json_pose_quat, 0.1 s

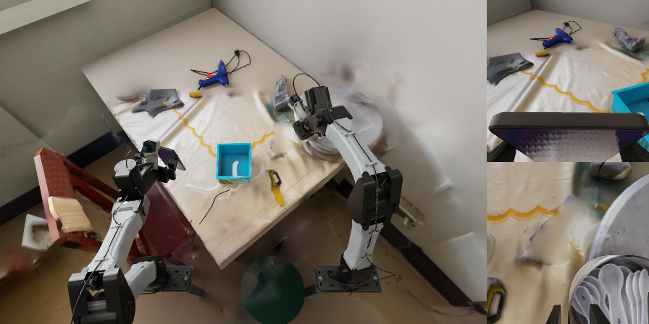R 487 -184 198, 51 14 -85, 50 -85 16, 24. L 363 295 218, 92 -25 -31, -27 -96 -3, 85. Camera -100 7 960, 50 2 -86, 0 -100 -3
{"right": {"position": [0.487, -0.184, 0.198], "rotation": [0.005, 0.922, 0.270, 0.276], "gripper": 0.024}, "left": {"position": [0.363, 0.295, 0.218], "rotation": [0.068, 0.802, -0.120, 0.581], "gripper": 0.085}}

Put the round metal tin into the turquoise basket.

{"right": {"position": [0.489, -0.184, 0.182], "rotation": [0.007, 0.924, 0.281, 0.258], "gripper": 0.000}, "left": {"rotation": [0.069, 0.802, -0.120, 0.581], "gripper": 0.070}}
